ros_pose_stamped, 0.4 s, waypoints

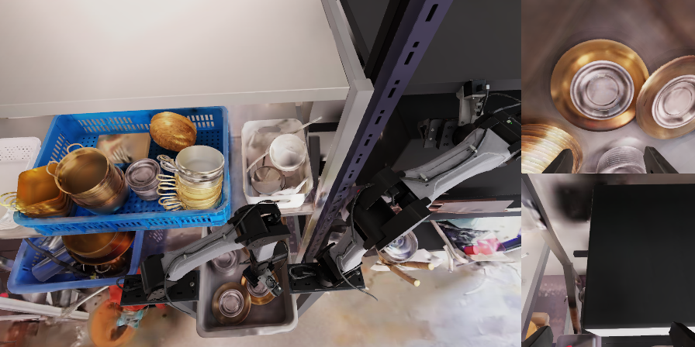R 270 -505 773, 84 -1 -54, -1 -100 1, 92. L 78 -45 149, -11 0 -99, -63 77 7, 57. Camera -175 -36 1307, 53 -3 -85, -7 -100 0
right_pose: {position: {x: 0.2704, y: -0.5046, z: 0.7733}, orientation: {x: 0.876, y: -0.003, z: 0.481, w: 0.006}}
right_gripper: {position: 0.0920}
left_pose: {position: {x: 0.0783, y: -0.0445, z: 0.1485}, orientation: {x: 0.338, y: -0.940, z: -0.017, w: 0.053}}
left_gripper: {position: 0.0572}

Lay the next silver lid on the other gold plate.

finished: true
